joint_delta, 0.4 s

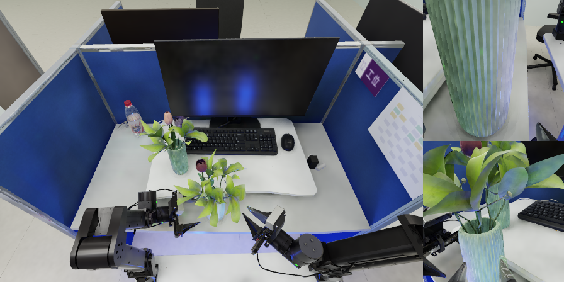R joints 86 57 4 61 39 1, 134 -38 198, 68 73 7, 73 -67 -14, 24. L joints 4 81 14 10 76 58, 191 140 80, 15 -97 -19, -99 -16 2, 88. Camera -114 72 854, 64 0 -77, -2 -100 -2

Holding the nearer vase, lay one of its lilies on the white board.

R403670512687359504501 L434655441946468262500
